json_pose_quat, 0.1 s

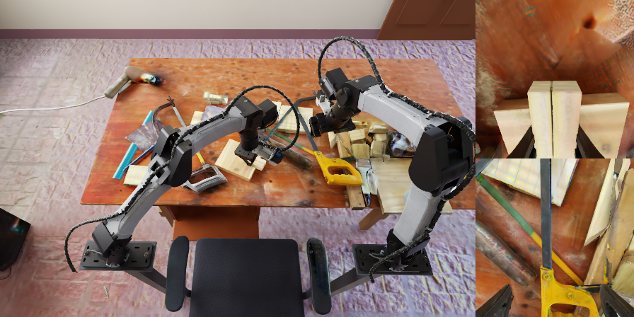R 370 -235 123, 21 5 -98, 24 -97 0, 85. L 321 3 33, -5 -10 -99, -88 48 -1, 34. Camera -194 34 858, 53 2 -85, 2 -100 -1
{"right": {"position": [0.370, -0.235, 0.123], "rotation": [0.011, -0.987, -0.120, -0.109], "gripper": 0.085}, "left": {"position": [0.321, 0.003, 0.033], "rotation": [0.045, 0.510, -0.859, 0.031], "gripper": 0.034}}

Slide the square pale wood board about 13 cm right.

{"right": {"position": [0.370, -0.234, 0.123], "gripper": 0.084}, "left": {"position": [0.328, 0.013, 0.032], "rotation": [0.033, 0.517, -0.855, 0.024], "gripper": 0.031}}
